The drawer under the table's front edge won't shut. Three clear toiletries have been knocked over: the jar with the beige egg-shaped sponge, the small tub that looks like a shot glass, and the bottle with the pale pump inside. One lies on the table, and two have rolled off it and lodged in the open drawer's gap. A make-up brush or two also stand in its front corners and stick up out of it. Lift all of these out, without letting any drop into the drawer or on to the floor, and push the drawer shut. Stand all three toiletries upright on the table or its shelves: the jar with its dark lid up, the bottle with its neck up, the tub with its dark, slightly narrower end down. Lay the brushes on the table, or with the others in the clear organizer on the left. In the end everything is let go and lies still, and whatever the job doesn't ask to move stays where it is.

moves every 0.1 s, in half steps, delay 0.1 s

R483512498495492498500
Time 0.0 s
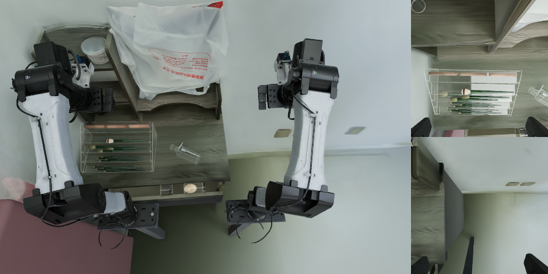C562 R553640358501589545600497503095 L416640354498589545600499508095

R467524497490484494500
R444542493482474491500
R436554491478470489500
R450550490481476490500
R451552489480478488491
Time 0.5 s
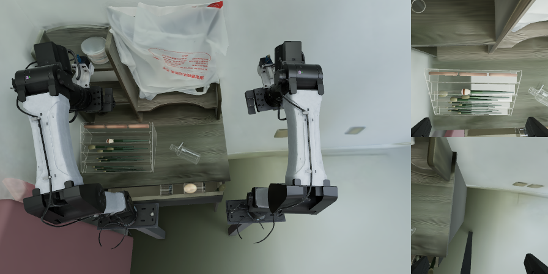C562 R543645357498592539598495519095 L416640354498589545600499508095

R447550490480476488491
R443550491480476488495
R442554492480476488494
R443556490482476487494
R441554491483476489500
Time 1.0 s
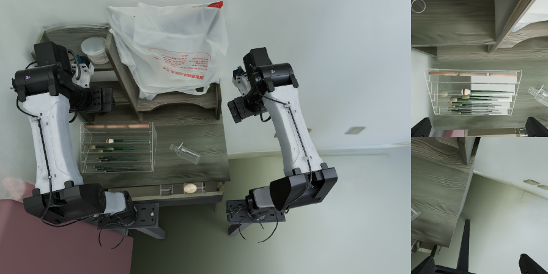C562 R531654355498596527592492538083 L416640354498589545600499508095

R439554492483476489494
R437554492485476488494
R436556491485476488500
R436556486485476488494
R436556486485476488494
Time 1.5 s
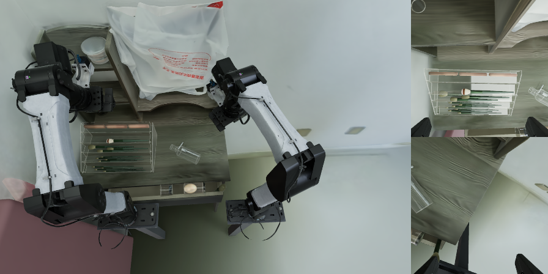C562 R518664353500599517584491554077 L416640354498589545600499508095

R435558484485474488500
R458542488488484490500
R459542488488482490500
R455544483488480490500
R441554479485474488500
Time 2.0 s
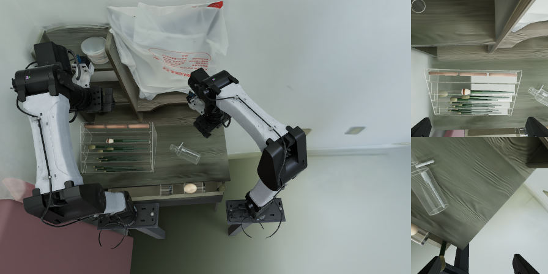C562 R505673351503600508573492568072 L416640354498589545600499508095

R456542480486480491500
R456540480488480490500
R450538479489478492500
R439546475485472490500
R453534480487478493500
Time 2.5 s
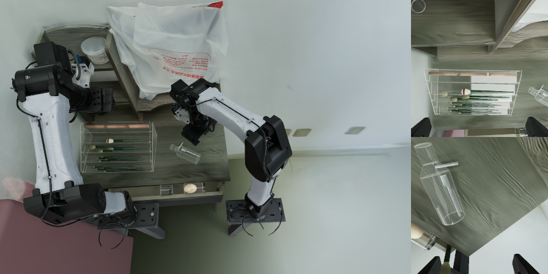C562 R496681347508600503563493577072 L416640354498589545600499508095

R462532484490480494500
R468528483491482496500
R466532482490482494500
R466532479490482494500
R473526483491484496500
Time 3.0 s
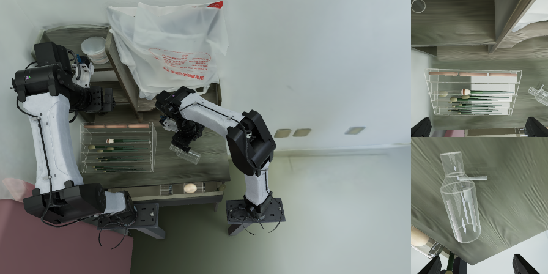C562 R487690344513599498552494585072 L416640354498589545600499508095

R482520487492488498500
R488518490493492499500
R491518491493494499500
R494520489494494497500
R495522487494492497500
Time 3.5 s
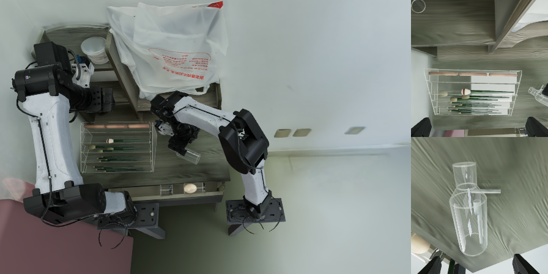C562 R483694343514599498548495588072 L416640354498589545600499508095

R498526483491492496500
R502522483491494496500
R505520484490496494500
R507516483490496494500
R508512485493496495500
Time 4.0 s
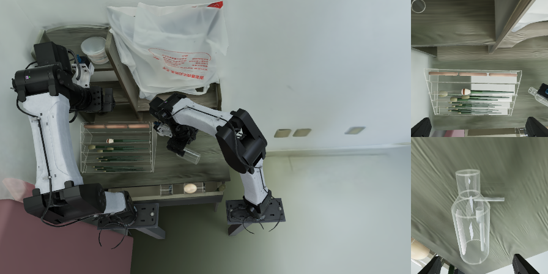C562 R482696344513599498547495588072 L416640354498589545600499508095

R508512485493496495500
R507510483493496495500
R509510482492496493500
R509508484490496494500
R509508484492496493500
R509508484492496493500
R509508484492496493500
R509508484490496494500
R509508484492496493500
R510508485493496495500
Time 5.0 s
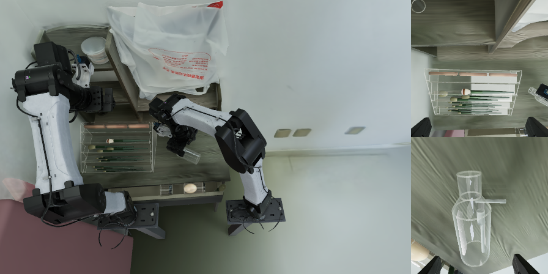C562 R482697343513599498546495588072 L416640354498589545600499508095

R510506485493498495500
R510506485493498495500
R509506486493498495500
R509506486493498495500
R509506486493498495500
R509504486493498495500
R509506486493498495500
R509504486494498497500
R507504487494498497500
R507504487494498497500
R508504489494498497500
R508504489494498497500
R511526487494496497500
R513548486494496497500
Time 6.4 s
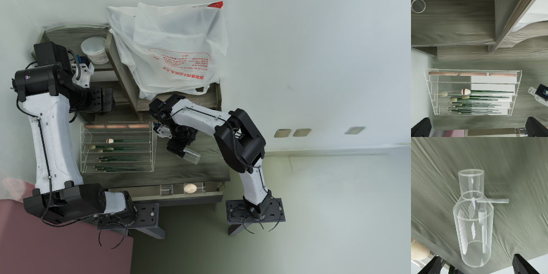C562 R482697343514599497546496589072 L416640354498589545600499508095

R513566486496496497500
R506572494
R498564501
R491554505
R492532506
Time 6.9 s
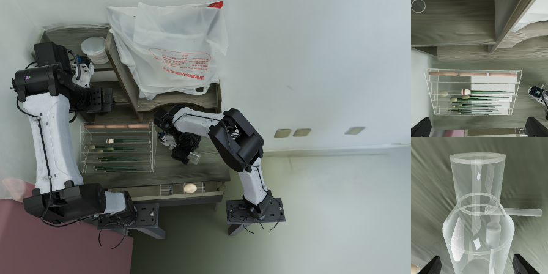C562 R485709340517598495545497589072 L416640354498589545600499508095

R493516504
R496504502499498503495
R500502500498498501495
R501502497497498499492
R501502497497498499492
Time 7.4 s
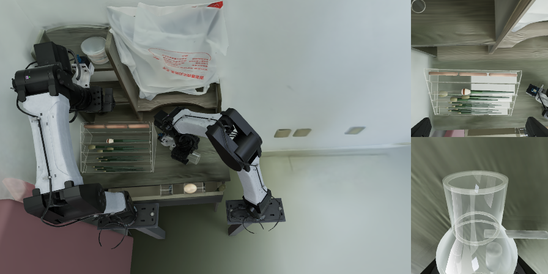C562 R484711341515599496544497590066 L416640354498589545600499508095

R501502497497500499492
R501502497497500499492
R501502497497500499492
R501502497497500499492
R501502497497500499492
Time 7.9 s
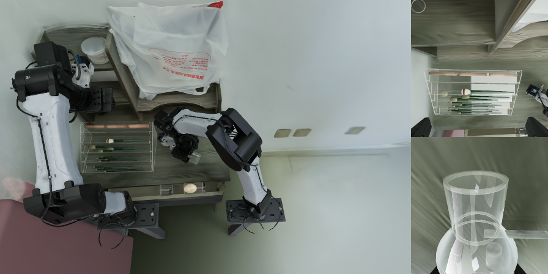C562 R484711341515599496544497590054 L416640354498589545600499508095

R501502497497500499492
R502500499498500501492
R502498499500500500492
R502498499500498500495
R501498497500498500495
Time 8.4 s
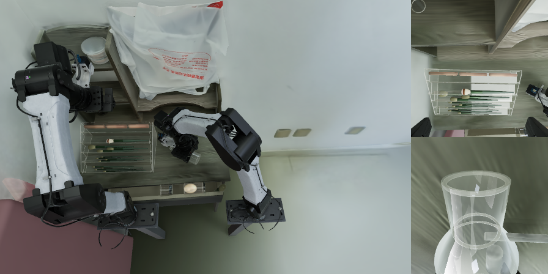C562 R484712341515599496544497590046 L416640354498589545600499508095

R501478502499500503506
R500460504
R503442514503500514500
R504428525509498525500
R514428531513500538500
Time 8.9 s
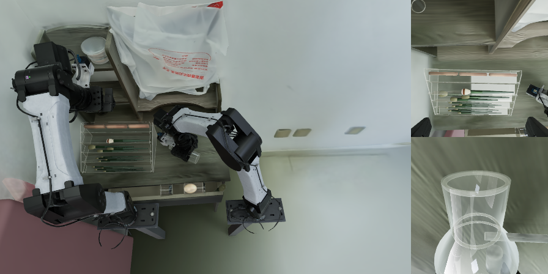C562 R484710341515599495544498590046 L416640354498589545600499508095

R519434535518498547500
R513448534518496551500
R502456538520494555500
R493458538522492559500
R488458538526492561500
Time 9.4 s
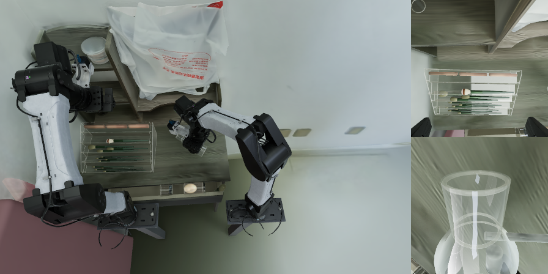C562 R490700346489599501546504589046 L416640354498589545600499508095

R486454537528490562500
R482452539531490563500
R482454539531488563500
R481454537533488562500
R483454536534488564500
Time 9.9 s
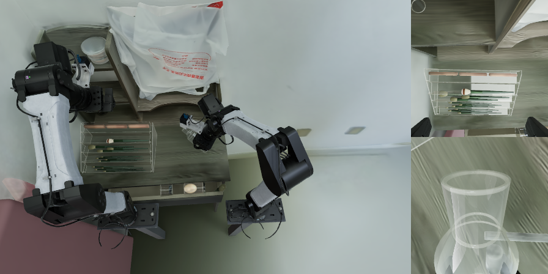C562 R493698351459591511544510589046 L416640354498589545600499508095

R483452536536488564500
R487450539539486565500
R488450541541486564500
R491450543543484563500
R496452543543484563500
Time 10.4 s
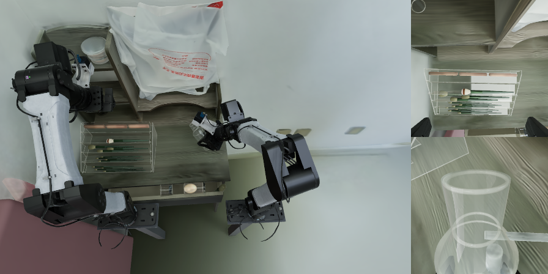C562 R495698355433571519540513591046 L416640354498589545600499508095

R505460547543482563500
R513470545542482562500
R522474550544480558500
R523470547544480554500
R519464540544482545500
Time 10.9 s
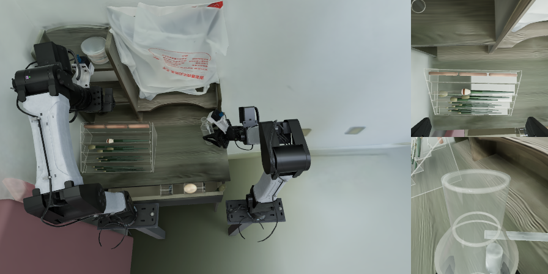C562 R500700363413543525534515593046 L416640354498589545600499508095

R514466531539482536500
R509468525537484528500
R509474522530486523500
R510478519527490517500
R509478518524492515500
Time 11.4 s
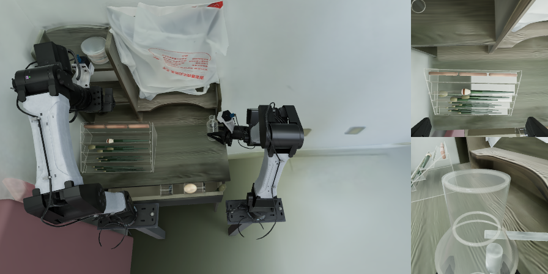C562 R503702368406525525528511595046 L416640354498589545600499508095

R507482512522492511500
R505488509518494509500
R502492508514496506500
R503496505512496505500
R503496505509498504500
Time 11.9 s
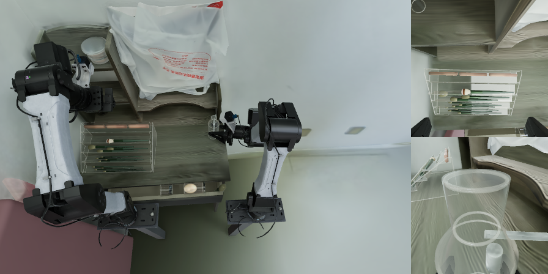C562 R504702369405519523525506597046 L416640354498589545600499508095

R503496505505500502500
R503496505
R505496504
R505496504
R505496504
R505496504
R505496504
R505496504
R505496504
R505496504
R503496505
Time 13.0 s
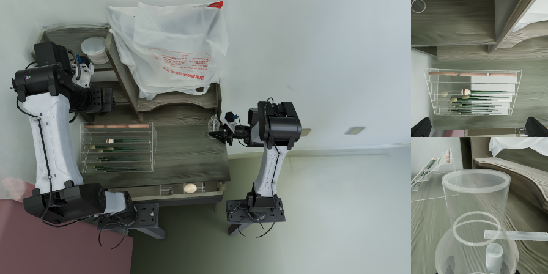C562 R504702370404517523524504597046 L416640354498589545600499508095

R500496504
R499496503
R499496503
R499496503
R499496503
R499496503
R499496503
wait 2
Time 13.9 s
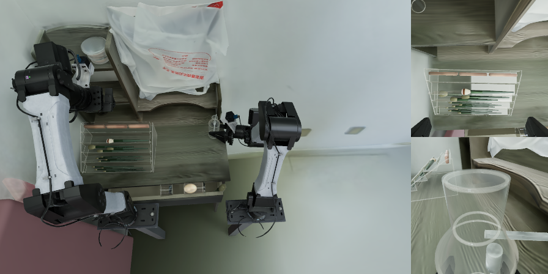C562 R505702370404517523524503597046 L416640354498589545600499508095

hold
hold
R500498500503500501519
R500498500502500499519
R499500498500500500512
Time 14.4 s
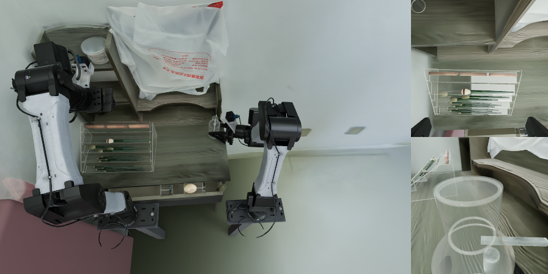C562 R505702370404516524524502597057 L416640354498589545600499508095

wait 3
R506500494
R512496493
R523492492
R529484491
R533476489
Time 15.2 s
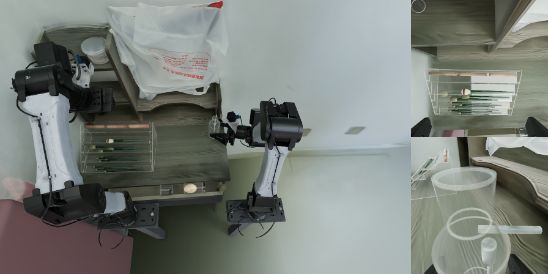C562 R507703370405518525526503597063 L416640354498589545600499508095

R532476483502494504500
R530478475499494503500
R529480469495496503500
R532482449487502498500
R533482435480506492500
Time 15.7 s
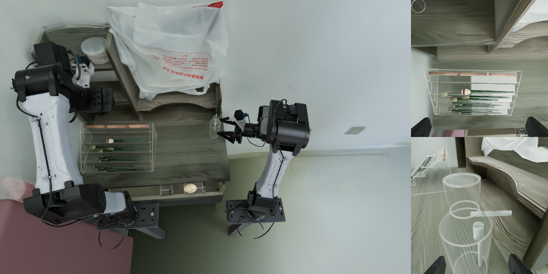C562 R514700370405520526527501596063 L416640354498589545600499508095

R529480417473510483500
R520484401464512474500
R497488391461508469500
R481488392462502466500
R478494412465500473500
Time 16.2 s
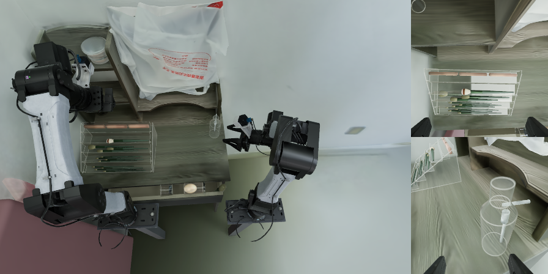C562 R519694358411535530534505594063 L416640354498589545600499508095

R465498417470498473500
R453502416472496472500
R447500417473496471500
R447498426480496470500
R447506431483500468500
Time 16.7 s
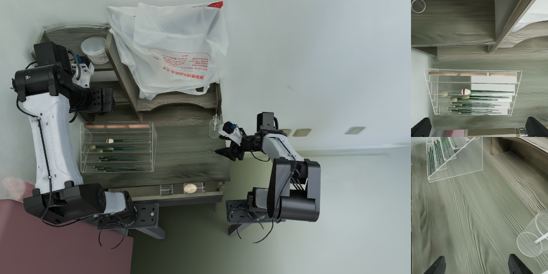C562 R510690344418553523530505595063 L416640354498589545600499508095

R454512438484502470500
R453516446490504469500
R452516455494504467500
R463518465497506472500
R465518473504508473500
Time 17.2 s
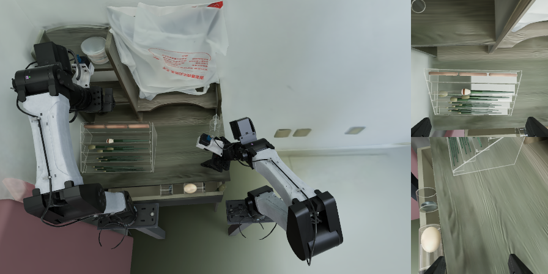C562 R498689331427566515522502598063 L416640354498589545600499508095

R460516476510508472500
R463512481511506478500
R460512485514506479500
R455512492520508478500
R451508489519504481500
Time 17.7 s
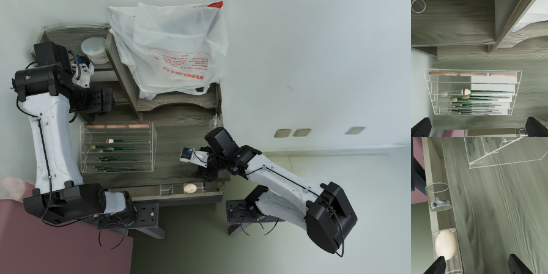C562 R488693321439578514516495599063 L416640354498589545600499508095

R445504491523504483500
R441502495528506485500
R433504488528502485500
R431510485531500486500
R434508492531502490500
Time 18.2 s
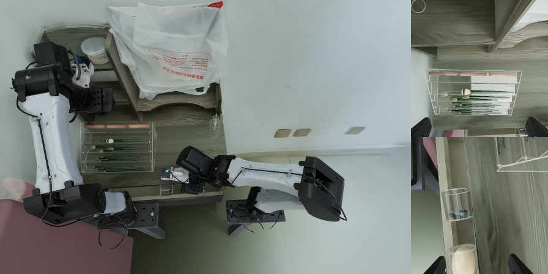C562 R477699312451585517505483598063 L416640354498589545600499508095

R440506493530502493500
R449502498525504496500
R460494505521506500500
R467492506516504501500
R471494504516502501500
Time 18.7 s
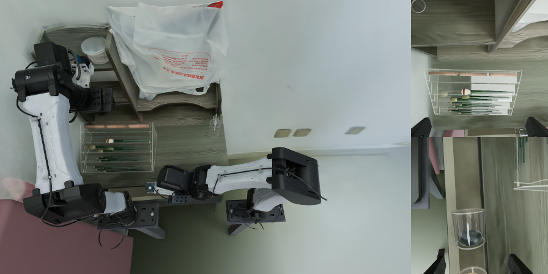C562 R469703308457586526500471596063 L416640354498589545600499508095

R470496500513500500500
R472498499512500501500
R475496500512502501500
R476496501512502501500
R475494500512500501500
